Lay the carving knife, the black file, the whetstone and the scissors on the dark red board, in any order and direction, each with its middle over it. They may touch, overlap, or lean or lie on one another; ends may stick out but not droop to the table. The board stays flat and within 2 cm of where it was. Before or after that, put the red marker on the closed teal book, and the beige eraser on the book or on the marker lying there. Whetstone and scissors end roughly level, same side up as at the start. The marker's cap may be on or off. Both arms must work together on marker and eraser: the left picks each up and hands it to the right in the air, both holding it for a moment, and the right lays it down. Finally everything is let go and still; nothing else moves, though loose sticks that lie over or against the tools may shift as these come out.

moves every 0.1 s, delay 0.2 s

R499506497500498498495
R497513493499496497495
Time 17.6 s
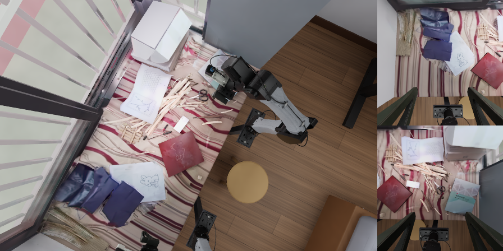C586 R530705309457588522546500589092 L452706149456588521546502589092

R494530484498491492484
R490542476498487489486
R488556468498482485476
R487564465499479482482
R487570463499478480474
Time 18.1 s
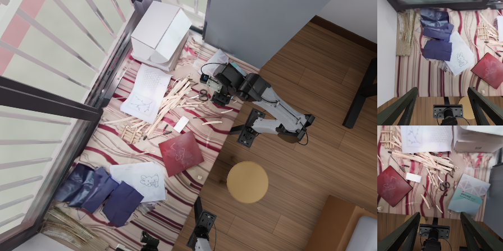C586 R527718303465593513537501593070 L452706149456588521546502589092

R487573464498478479482
R490569468499480481479
R491564472499482484487
R494552481500486489490
R496543488500490493500
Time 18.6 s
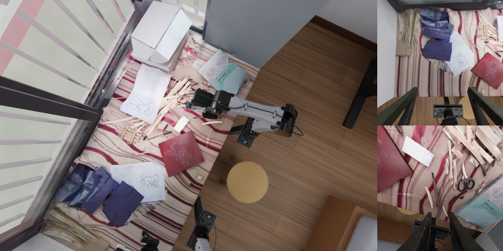C586 R520748287490599501509500600031 L452706149456588521546502589092

R498527495500494497500
R499517497500496498500
R499507498501497500500
R498504498
R498502498
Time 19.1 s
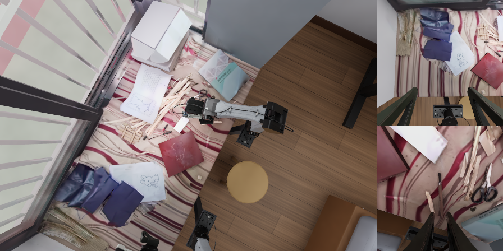C586 R519763283498600499500501600024 L452706149456588521546502589092

R498501499
R498500499
R498500499
hold
hold
hold
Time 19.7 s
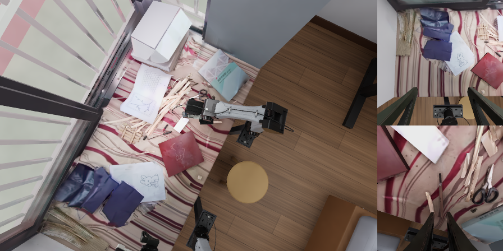C586 R519763283498600500499500600024 L452706149456588521546502589092

hold
hold
R500507501
R500514501500499500500
R502525502500498499507
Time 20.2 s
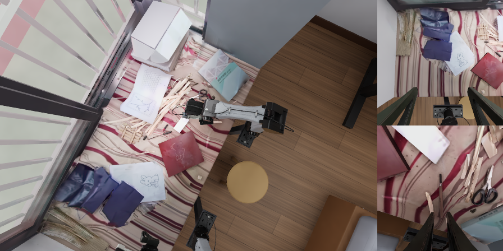C586 R518763283497600500498499600024 L452706149456588521546502589092

R503532502500497498507
R505529502500498497505
R505522502
R503516502
R502515502
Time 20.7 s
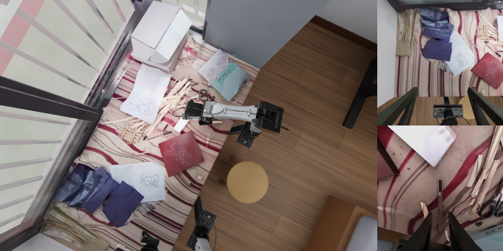C586 R518773283497600501494499600031 L452706149456588521546502589092

R501513501
R500511501
R500507501
R501504501
R502502501
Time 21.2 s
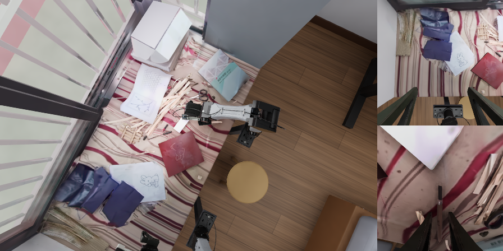C586 R517778283497600501494499600031 L452706149456588521546502589092

R501502501
R501502501
R501502501
R501501501
R501501501
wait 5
R500501500499500500468
R500500500499500500468
R500499501501500500490
R500499500500500500492
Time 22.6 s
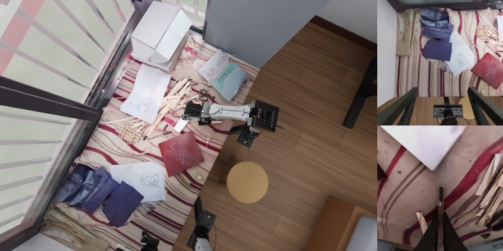C586 R517779283497600500494500600010 L452706149456588521546502589092

R500499500500500500492
R500499500500500500492
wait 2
R498496501
R496493501
R494481501
R492470500
R484460491501498504492
R477454483502496507492
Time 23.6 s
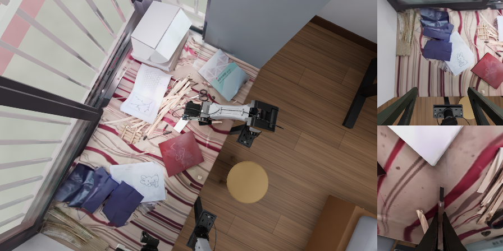C586 R519778282502600499494501600009 L452706149456588521546502589092

R468459463501493509492
R461465448501492510492
R455473437500491509492
R455482432500492506492
R457488430499492504492
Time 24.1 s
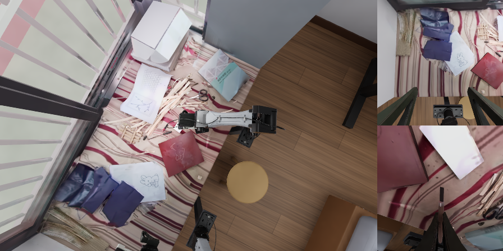C586 R511768269501600500483500599009 L452706149456588521546502589092

R458488429499492504492
R460490436499493505492
R464494443498494505492
R475503461498497504492
R482510474498498503492
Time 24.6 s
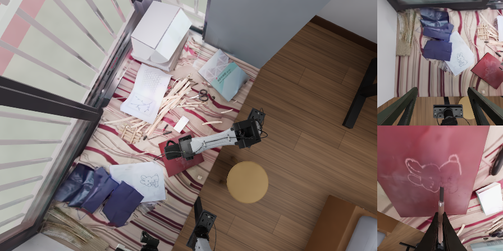C586 R495768241500600501467499594009 L452706149456588521546502589092

R488511485498500503492
R488509489498500504492
R492501491498500504492
R494500492498500504491
R494500492498500504509
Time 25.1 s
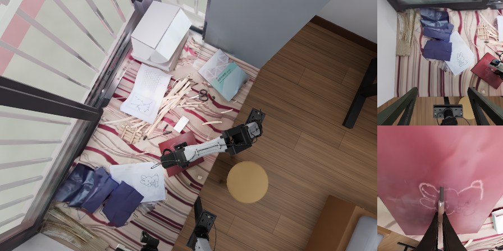C586 R491775234501600501465499594009 L452706149456588521546502589092

R495500492498500503500
R500500494499500501514
R499500494499500501506
R500500493498500501509
R501500491497500500505
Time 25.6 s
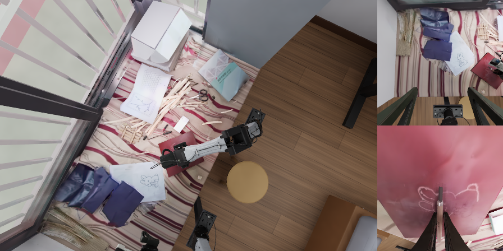C586 R490775235498600502465497594017 L452706149456588521546502589092

R499497490497500500505
R498494489496500500500
R497481490496499500500
R496469491496499500500
R487456504497499502500
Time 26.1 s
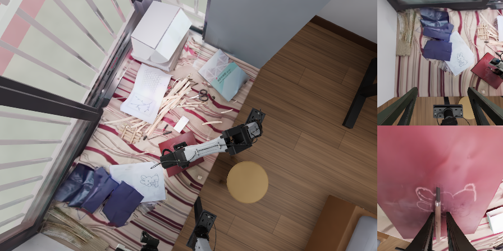C586 R490775235498600503466496594023 L452706149456588521546502589092

R479448516497499505500
R468451536497499506500
R459457555498499505500
R455467562498499505500
R458478558499497504500
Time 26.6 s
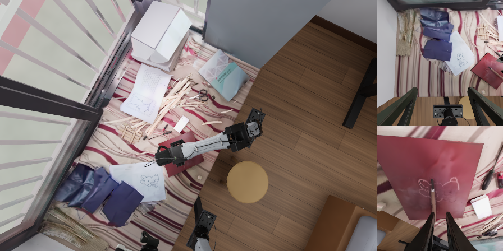C586 R485762241500600501467499594023 L452706149456588521546502589092

R470491542499495503500
R478499528499494504500
R488505514500495503500
R492507506500496503500
R494506504500498503500
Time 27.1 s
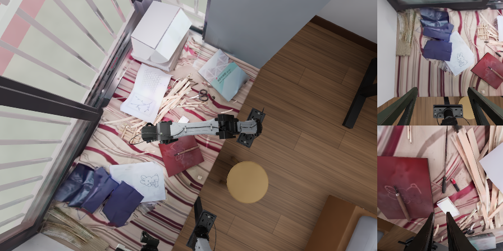C586 R473760260500600501467499595023 L452706149456588521546502589092

R500506504
R502502504
R501499504
R501497504
R500496504
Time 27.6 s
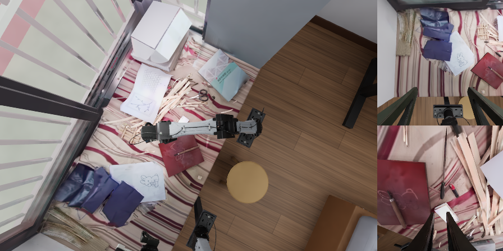C586 R472764260498600501466499594023 L452706149456588521546502589092

R500496504
R500496504
R500496504
R500496504
R500497503
R500497501
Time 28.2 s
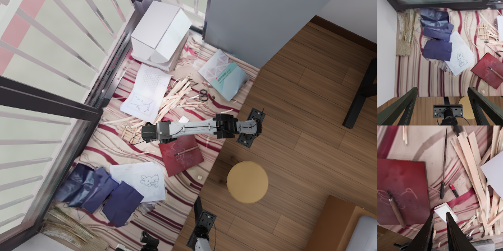C586 R472764261498600501465499594023 L452706149456588521546502589092

R500496500
R500496500
R499496500
R499496500
R499495500
R499495500
R499503500
R499510500499502501500
R501521500500503500500
R502527501500504499500
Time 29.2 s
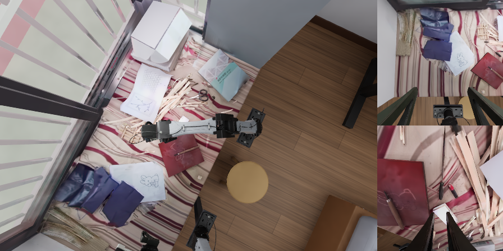C586 R471765261498600501465499594023 L452706149456588521546502589092

R503526501500504499500
R503522501500504499500
R503520501500503498500
R503518500500503498500
R501517500500502498500
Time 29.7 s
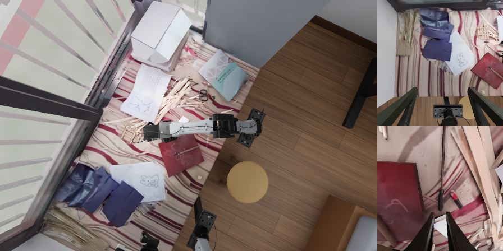C586 R471774261496600500467498594023 L452706149456588521546502589092

R501517499500502497500
R501515500500502497500
R502515500500502497500
R502515500500502497500
R503515500500502496500
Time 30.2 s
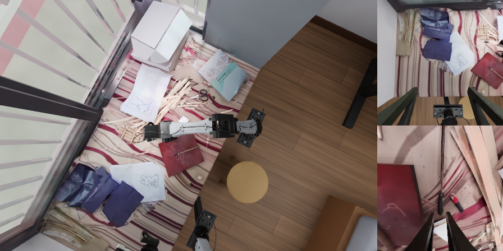C586 R471775261495600500467498594023 L452706149456588521546502589092

R504515500500502496500
R504515500500502496500
R504514500500502496500
R503511500500501497500
R501505500
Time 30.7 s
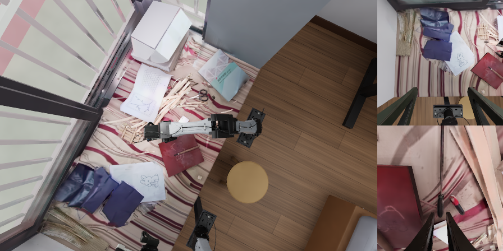C586 R471777261496600501468498595023 L452706149456588521546502589092

hold
hold
hold
R500499499500500500482
R500499499500500500482
R500499500500500500493
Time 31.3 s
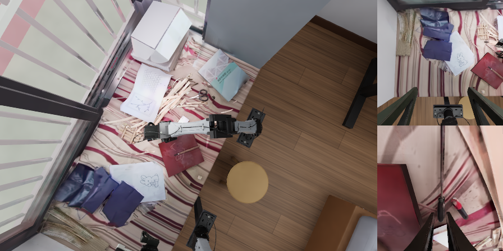C586 R471779261498600501469499595018 L452706149456588521546502589092

R500499500500500500495
R500499500500500500495
R500499500500500500495
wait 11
R497495500
R495492500
R495480498
R495471497
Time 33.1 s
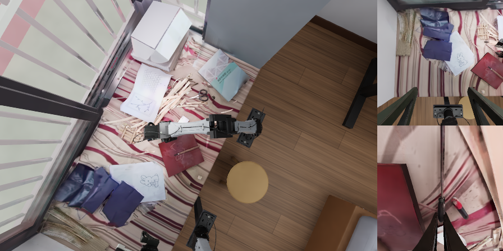C586 R471779261498600500469499595011 L452706149456588521546502589092

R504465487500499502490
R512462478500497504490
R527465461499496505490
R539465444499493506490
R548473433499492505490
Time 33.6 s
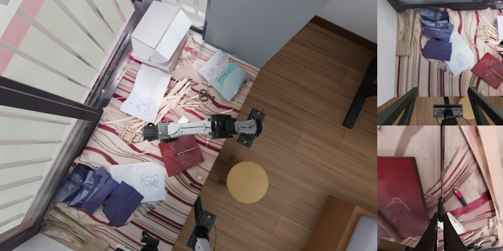C586 R475773259503600501469500595011 L452706149456588521546502589092

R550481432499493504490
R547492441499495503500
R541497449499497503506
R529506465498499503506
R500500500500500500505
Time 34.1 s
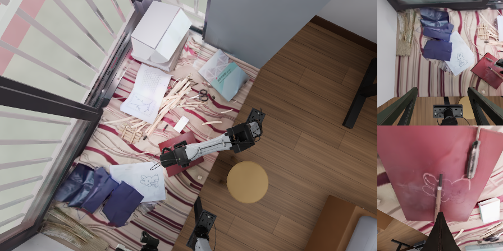C586 R493768234501600501458499591000 L452706149456588521546502589092

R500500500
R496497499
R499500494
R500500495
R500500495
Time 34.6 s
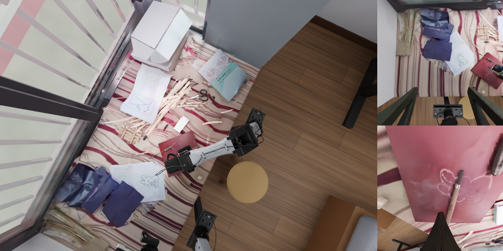C586 R497770230501600501458500591001 L452706149456588521546502589092

R496496497499498502506
R492492499499498503506
R478480504497498506511
R465469510496498509510
R453459516495498512516
R449456522494498513512
R454465520495497511513
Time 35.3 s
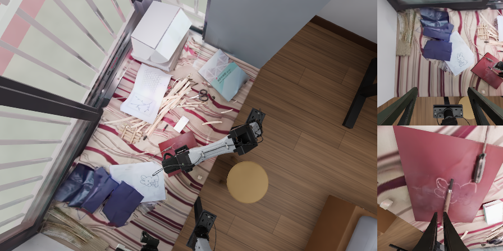C586 R490764231495600498458499591015 L452706149456588521546502589092

R460473516495496509508
R473492507497495505506
R482506502497496503500
R490514499498496501500
R492516498498497501500
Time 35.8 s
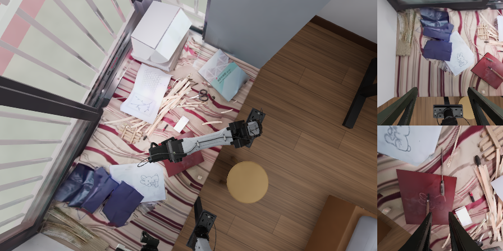C586 R474753239482598494458498591032 L452706149456588521546502589092

R497515500
R501515501
R503513502
R503510502
R503508502
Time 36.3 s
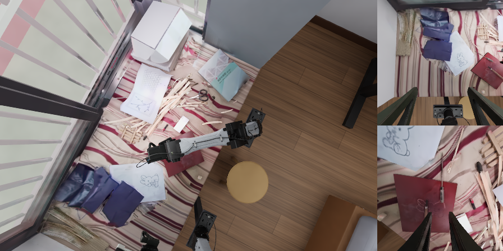C586 R471756237480598492457498590032 L452706149456588521546502589092

R503508502
R503508502
R503508502
R502505502
R501503501
hold
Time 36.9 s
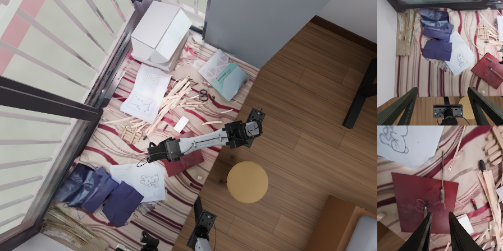C586 R471758238481598492456499590032 L452706149456588521546502589092

hold
hold
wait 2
R499507500
R498514501
R497526501
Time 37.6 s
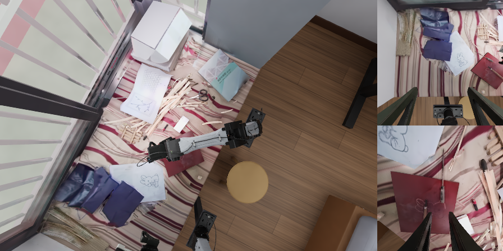C586 R471759238481598491455499590032 L452706149456588521546502589092

R496533502501501498500
R497531502
R498524501
R498516500
R497512500
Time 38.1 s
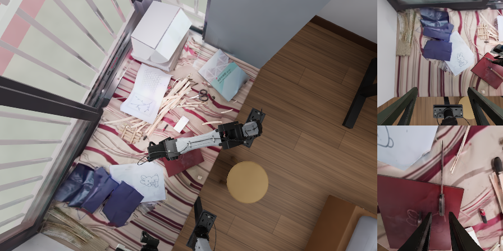C586 R469770238482598492456500590032 L452706149456588521546502589092

R496509499
R496508498
R496504498
R495499498
R495499498
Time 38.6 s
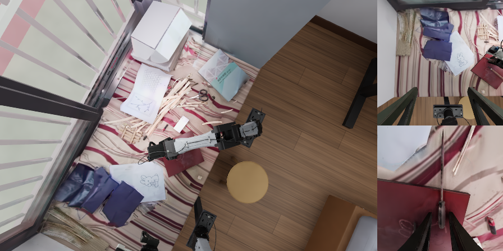C586 R469775238483598492456500590032 L452706149456588521546502589092

R495499498
R495499498
R495499498
R496499498
R498499499
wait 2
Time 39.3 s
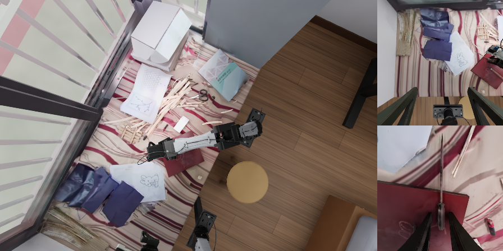C586 R468775238483598492456500590032 L452706149456588521546502589092

R499499500500500500473
R499499500500500500473
R500499500500500500488
R500499500501500500495
R500499501501500500495
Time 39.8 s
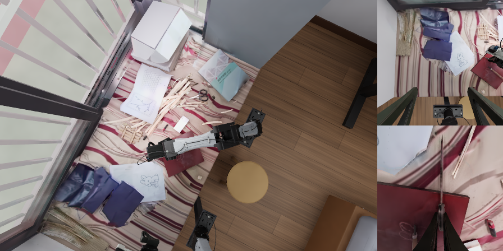C586 R468775237483598491456500590011 L452706149456588521546502589092

R500499501501500500495
hold
hold
hold
hold
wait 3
